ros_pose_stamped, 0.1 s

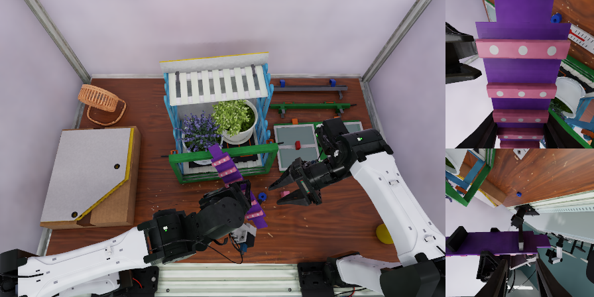R 180 -120 244, -24 81 -53, -74 -51 -45, 37. L 198 -26 246, 68 -48 -55, -6 72 -70, 54. Camera 9 11 875, 42 0 -91, -2 -100 -1
right_pose: {position: {x: 0.1804, y: -0.1200, z: 0.2437}, orientation: {x: -0.817, y: 0.314, z: 0.292, w: 0.386}}
right_gripper: {position: 0.0372}
left_pose: {position: {x: 0.1980, y: -0.0259, z: 0.2461}, orientation: {x: -0.164, y: 0.866, z: -0.340, w: 0.327}}
left_gripper: {position: 0.0540}

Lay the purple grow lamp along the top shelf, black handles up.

right_pose: {position: {x: 0.1803, y: -0.1200, z: 0.2436}, orientation: {x: -0.816, y: 0.314, z: 0.293, w: 0.386}}
right_gripper: {position: 0.0365}
left_pose: {position: {x: 0.1970, y: -0.0259, z: 0.2439}, orientation: {x: -0.163, y: 0.868, z: -0.338, w: 0.325}}
left_gripper: {position: 0.0131}
